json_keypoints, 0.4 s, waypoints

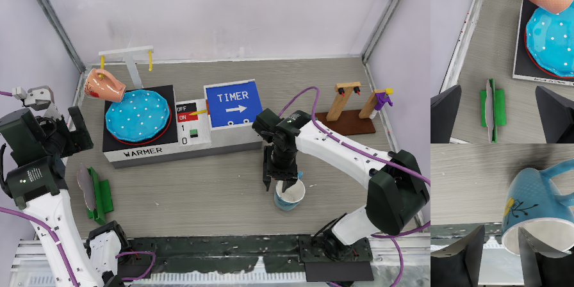R 160 -145 102, 2 2 -100, -11 -99 -2, 37. L 216 387 304, 84 23 -50, 25 -97 -1, 87. Camera -193 7 938, 51 2 -86, -1 -100 -3
{"right": {"points": [158.2, -147.9, 222.2, 163.3, -116.9, 102.9, 157.2, -174.0, 101.6]}, "left": {"points": [115.8, 359.6, 364.1, 229.9, 334.9, 303.8, 202.7, 438.4, 304.9]}}

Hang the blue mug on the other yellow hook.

{"right": {"points": [157.4, -149.0, 210.0, 158.8, -119.8, 90.2, 152.7, -176.8, 89.9]}, "left": {"points": [115.8, 359.6, 364.1, 230.0, 334.4, 303.8, 202.6, 438.9, 304.9]}}
